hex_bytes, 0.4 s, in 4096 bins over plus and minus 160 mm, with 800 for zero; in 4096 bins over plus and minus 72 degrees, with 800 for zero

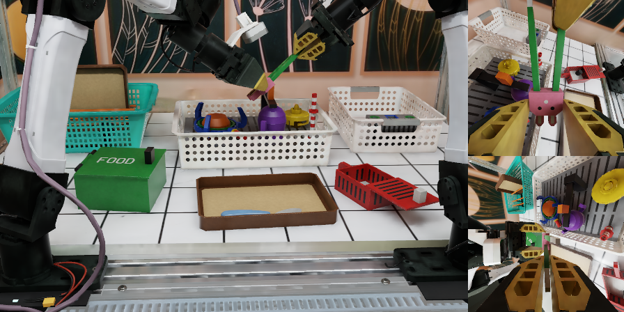R 128 165 964, -72 69 11, 70 72 6, 6. L 47 226 948, 80 59 10, 25 -18 -95, 42. Camera 403, 0 37 93, 100 0 0

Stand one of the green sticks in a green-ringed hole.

81C80880A81E7CA80EFFF80680E805800800800ABF
